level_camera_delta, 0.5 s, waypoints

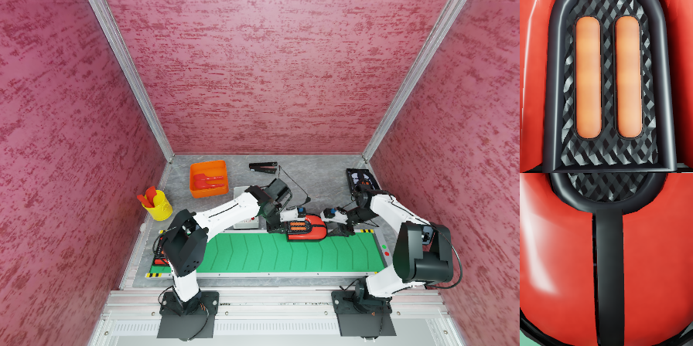R 280 788 364, -64 76 -4, -3 3 100, 50. L 96 761 358, 43 90 0, 4 -2 -100, 40. Camera 892, 1 77 64, 100 -1 0

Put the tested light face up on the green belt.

R512503436502504509499 L549494445506506484501
